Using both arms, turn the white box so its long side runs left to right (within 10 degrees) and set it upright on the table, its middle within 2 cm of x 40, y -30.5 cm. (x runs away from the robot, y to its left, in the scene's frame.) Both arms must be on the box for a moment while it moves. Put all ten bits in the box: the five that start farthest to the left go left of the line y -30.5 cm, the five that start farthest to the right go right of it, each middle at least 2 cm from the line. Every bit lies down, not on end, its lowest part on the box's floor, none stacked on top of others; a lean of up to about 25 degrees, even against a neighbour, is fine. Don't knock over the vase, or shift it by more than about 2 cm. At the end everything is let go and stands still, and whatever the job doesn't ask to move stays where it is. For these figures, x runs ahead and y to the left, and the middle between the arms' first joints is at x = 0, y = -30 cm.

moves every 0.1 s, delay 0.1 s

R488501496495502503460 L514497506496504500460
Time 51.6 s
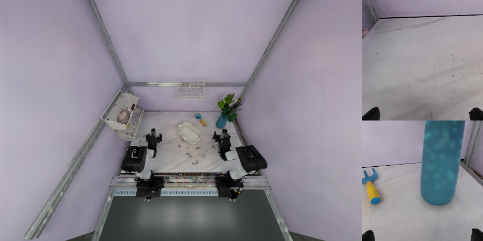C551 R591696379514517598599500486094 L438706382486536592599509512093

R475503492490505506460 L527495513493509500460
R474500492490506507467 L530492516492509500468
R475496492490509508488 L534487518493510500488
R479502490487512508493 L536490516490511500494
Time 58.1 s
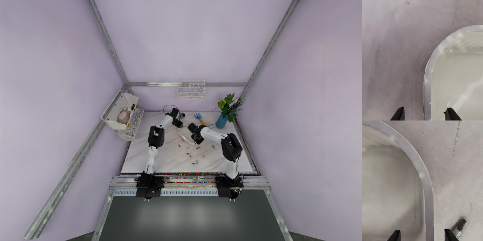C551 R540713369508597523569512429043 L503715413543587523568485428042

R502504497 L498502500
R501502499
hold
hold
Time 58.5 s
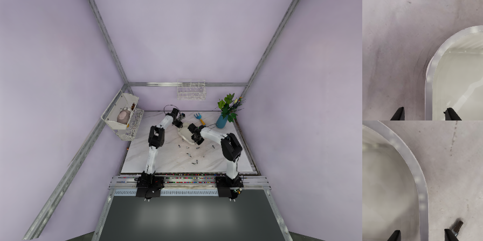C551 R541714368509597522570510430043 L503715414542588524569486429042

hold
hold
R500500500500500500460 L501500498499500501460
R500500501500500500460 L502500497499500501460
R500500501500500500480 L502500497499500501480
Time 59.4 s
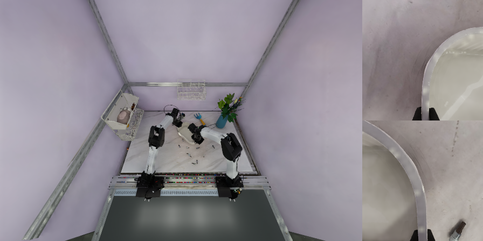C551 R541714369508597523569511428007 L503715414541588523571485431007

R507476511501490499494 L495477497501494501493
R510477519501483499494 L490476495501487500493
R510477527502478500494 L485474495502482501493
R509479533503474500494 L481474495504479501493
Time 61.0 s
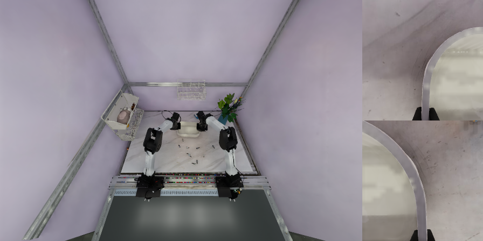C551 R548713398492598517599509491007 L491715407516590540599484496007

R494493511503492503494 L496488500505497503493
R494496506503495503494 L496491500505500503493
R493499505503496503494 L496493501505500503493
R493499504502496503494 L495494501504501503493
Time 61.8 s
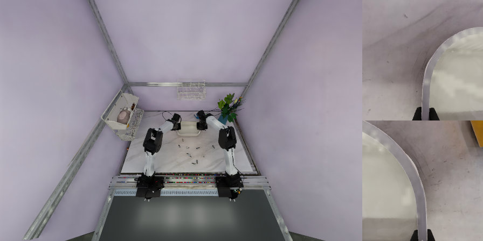C551 R548714401491597520599510498007 L490715407513589545599485501007

R495504498499498502494 L497500497501502503493
R497503497 L498500497500503502493
R497503497 L498500497500503502493
R497502497 L498500497500503502493
R496503497 L498500497500503502493
R497502497 L498500497500503502493
R498503498 L498500497500502502493
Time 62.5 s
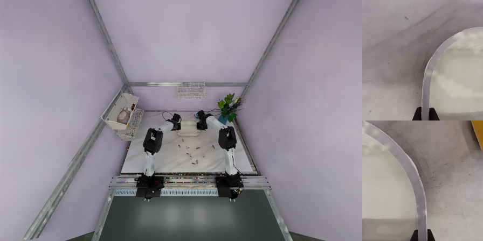C551 R548714402490597521599511498007 L490715407513588546599485501007

R498502498 L498500497500502502493
R498502498 L498500497500502502493
R498502498 L498500497500502502493
R499501498 L499500497499502502493
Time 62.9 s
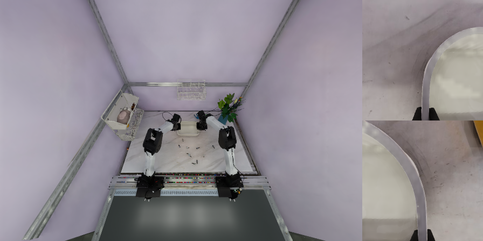C551 R548714402489597521599511498007 L490715407513588546599485501007

L499500498499503502493
L500500498499502502493
L500500498499502502493
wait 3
R500500500500499500536 L500500500500502501525
R500500500500499500536 L500500500500502501525
R501500501501501500525 L500499501500499499519
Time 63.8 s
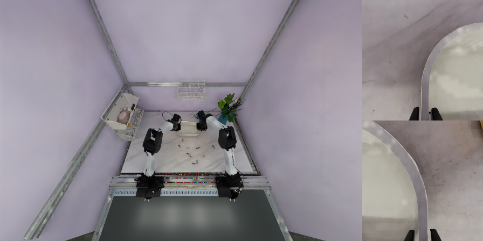C551 R548715401489598519599511501029 L490716406512589544599489495021

R500497504502503500500 L502496507502493495500
R500495505503504501500 L502495508503491494500
R500494507503504501500 L502495508503491494500
R500492506503503501500 L502480508503491494500
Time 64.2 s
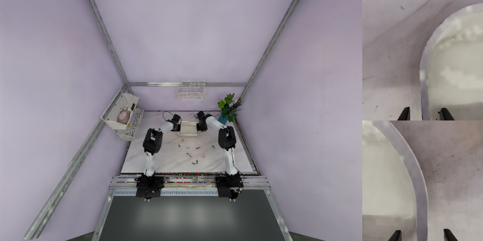C551 R548716400489598517599511502041 L490716404511590542599492491031

R499491505503503501500 L501466507502492495500
R499490504503502501500 L501461505502493496500
R499489505503502501500 L500455501501494497500
R499487505 L498453494499494498500
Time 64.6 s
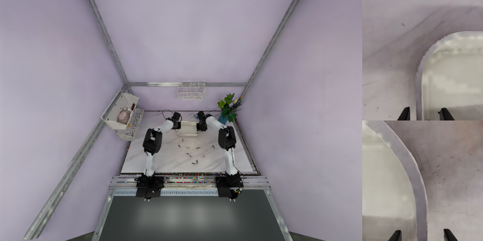C551 R548716400489598517599511500041 L491709408512588546599489494031

R499486504 L498451492499494499500
R499484504 L506464478499493500500
R500482505 L512481464498493500500
R500480505 L514495456497493501500
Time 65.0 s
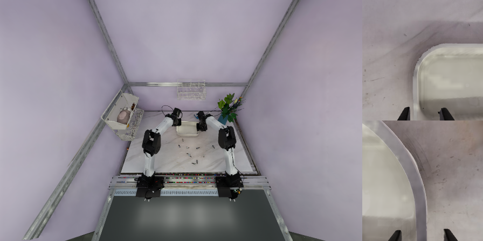C551 R548716400489598517599511500041 L492697406511587547599490496031

R499479504 L513508456497492501500
R499479503 L511513460498490501500
R500481502 L508511469499490500500
R500478503 L510509472501489499500
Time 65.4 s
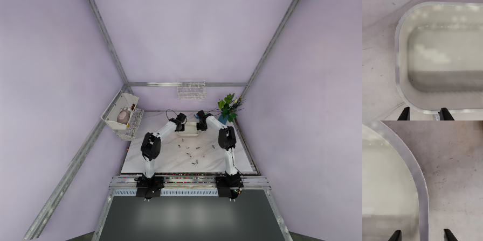C551 R547714401489598518599512500041 L498700392507590544600493497031

R500477503 L511509472503489499500
R500475503 L511511471503489500500
R500475502 L512513472503489500500
R501476501 L508513478503488500500
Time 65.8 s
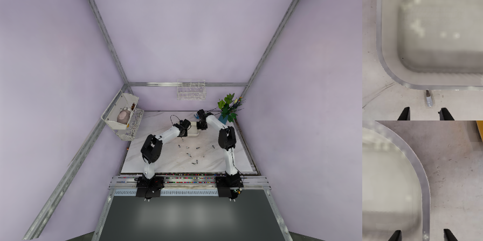C551 R547711401488598518599512500041 L504705381503590543600496501031

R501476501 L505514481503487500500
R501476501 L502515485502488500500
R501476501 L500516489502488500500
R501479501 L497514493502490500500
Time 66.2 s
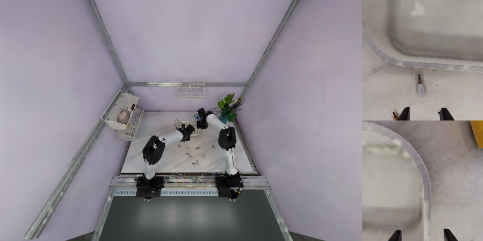C551 R547708401488598518599512500041 L507710375499589545600498506031

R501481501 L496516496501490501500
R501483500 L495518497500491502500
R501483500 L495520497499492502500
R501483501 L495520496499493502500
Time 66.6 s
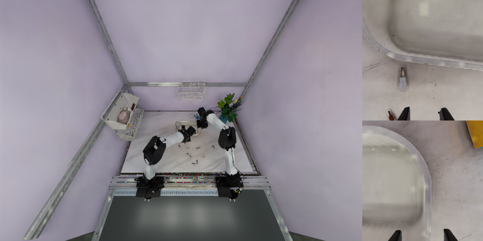C551 R547705401488598518599512500041 L508711374498589546599497510031

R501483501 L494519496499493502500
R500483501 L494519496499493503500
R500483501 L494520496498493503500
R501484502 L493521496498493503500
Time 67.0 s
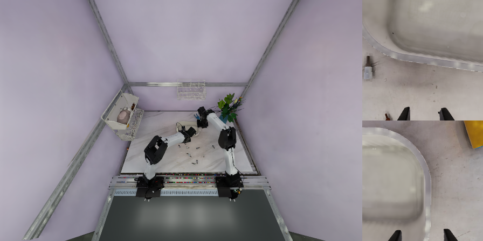C551 R547703401488598518599512500041 L508714374496588547599498513031

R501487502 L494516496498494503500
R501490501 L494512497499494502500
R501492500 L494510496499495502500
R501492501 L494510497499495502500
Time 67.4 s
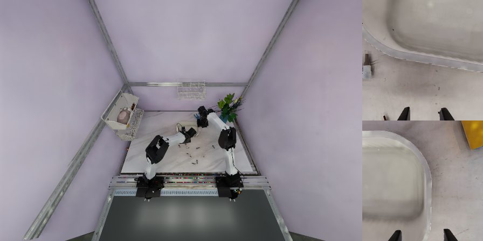C551 R547701401488598519599512500041 L508716374494589546599499514031

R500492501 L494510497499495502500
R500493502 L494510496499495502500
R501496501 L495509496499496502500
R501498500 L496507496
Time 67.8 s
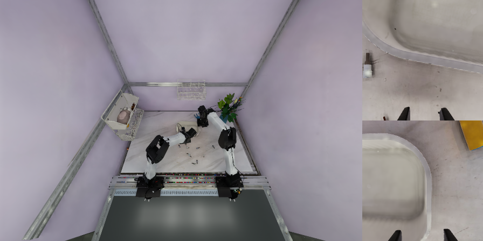C551 R547700402488597520599512499041 L507717374492589546599500517031

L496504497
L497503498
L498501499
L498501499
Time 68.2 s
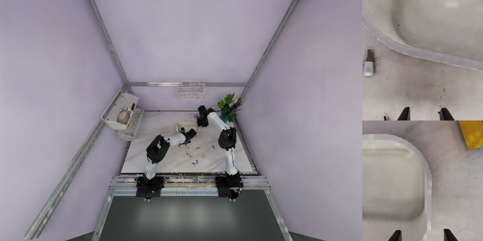C551 R547700402488597520599512499041 L506718373491589546598500519031

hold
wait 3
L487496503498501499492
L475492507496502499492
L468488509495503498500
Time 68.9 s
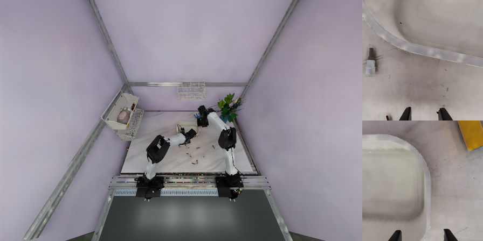C551 R547700402488597520599512499041 L504720372489589544598503519026

L468479512496503496500
L484477507499504495500
L489481505498505494500
L489486503497505495500
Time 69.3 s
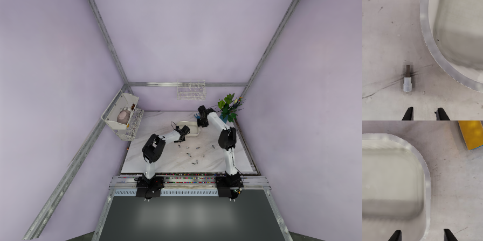C551 R547700401489597519599512499041 L493718376488591540598504520024

R500498501 L491489502497505495500
R500498501 L489489504498504495500
L493490503498504495500
L495491503499504495500
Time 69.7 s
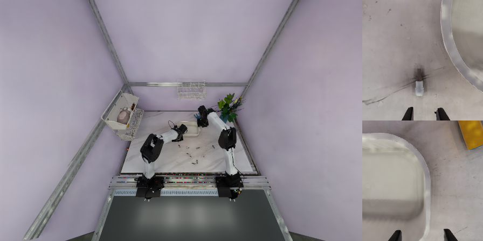C551 R547700401489597519599512499041 L489719377489593536598505517024

L497490503499504495500
L500492503499504495500
L503494503500503495500
L504496503499503495500
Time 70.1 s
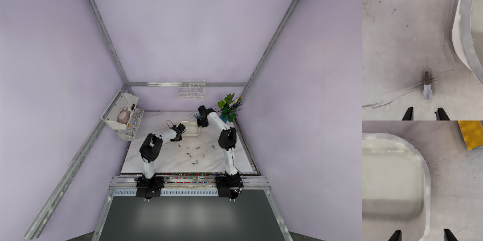C551 R547700401489597520599512499041 L487720377490594533599505515024

L504498502499503495500
L504498503499502495500
L504498503500502495500
L504497503500501496500
